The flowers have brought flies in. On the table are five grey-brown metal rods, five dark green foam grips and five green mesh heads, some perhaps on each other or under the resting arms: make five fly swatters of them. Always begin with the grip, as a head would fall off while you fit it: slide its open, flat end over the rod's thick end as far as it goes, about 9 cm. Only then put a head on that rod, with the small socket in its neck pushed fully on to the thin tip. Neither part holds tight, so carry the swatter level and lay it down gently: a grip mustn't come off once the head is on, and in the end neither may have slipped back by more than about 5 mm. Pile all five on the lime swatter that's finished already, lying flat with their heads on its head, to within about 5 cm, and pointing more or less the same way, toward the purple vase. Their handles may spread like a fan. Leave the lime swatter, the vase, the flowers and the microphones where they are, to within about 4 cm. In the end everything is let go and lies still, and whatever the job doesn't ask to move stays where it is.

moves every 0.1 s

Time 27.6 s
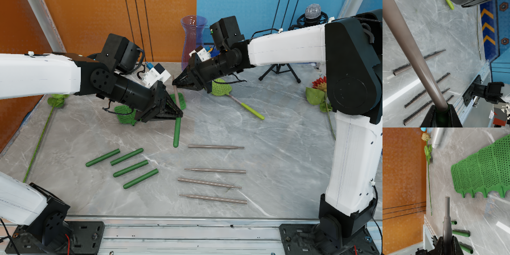C547 R488597386414550512551586506009 L492598352580560509560424474012

L505495499
L505494499
L505493499
L504494499498498499490
L503495499497497499490
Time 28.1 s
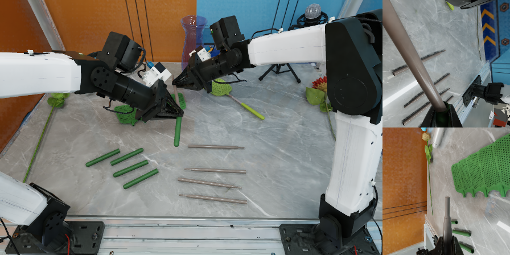C547 R488597386414550512551586506009 L493597353579560509560424475012

L504495500493494498490
L504494501489492497490
L503496502486489496490
L502497503484488496490
L501498503486490496490
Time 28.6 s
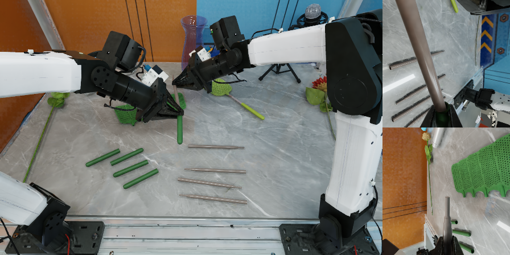C547 R488597386414550512551586506009 L493597353579560510561421491012

L501499503488492497490
L501499502492495497490
L501499500494497498490
L501499498496498498490
L501499498497499498490
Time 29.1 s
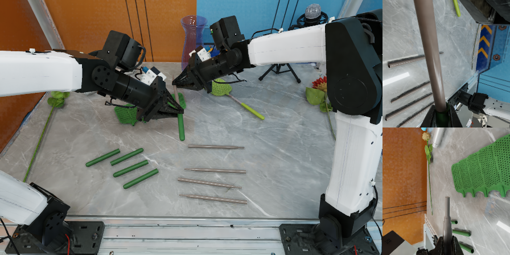C547 R488597386414550512551586506009 L493597354579560510560420500012

L501499498497499498490
L501499498
L501499498
L501499498
L501499498
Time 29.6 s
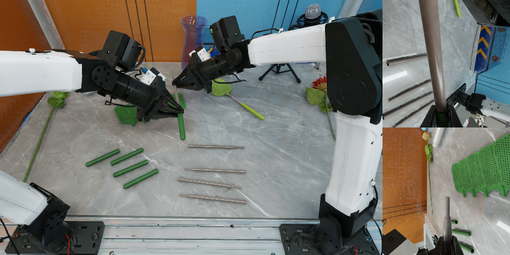C547 R488596386414550511551586506009 L493597354580560510560420503012

hold
hold
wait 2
L500500502503500500509
L499500504506499501500
L498499508505499501500
